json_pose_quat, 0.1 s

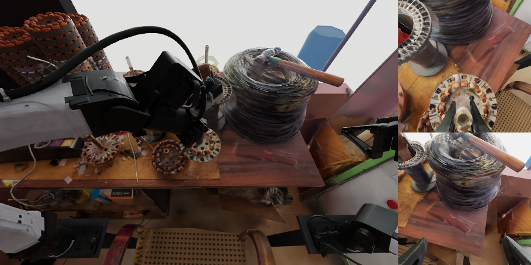R 178 -334 281, 78 19 -60, 24 -97 0, 90. L 236 10 208, 39 -53 -75, -81 -58 -1, 15. Camera -26 24 549, 59 -1 -81, -1 -100 1
{"right": {"position": [0.178, -0.334, 0.281], "rotation": [0.052, -0.887, -0.106, -0.446], "gripper": 0.090}, "left": {"position": [0.236, 0.010, 0.208], "rotation": [0.157, 0.831, -0.428, 0.318], "gripper": 0.015}}

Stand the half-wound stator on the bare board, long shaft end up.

{"right": {"position": [0.176, -0.337, 0.289], "rotation": [0.054, -0.882, -0.109, -0.455], "gripper": 0.092}, "left": {"position": [0.235, -0.018, 0.250], "rotation": [0.193, 0.805, -0.423, 0.369], "gripper": 0.000}}
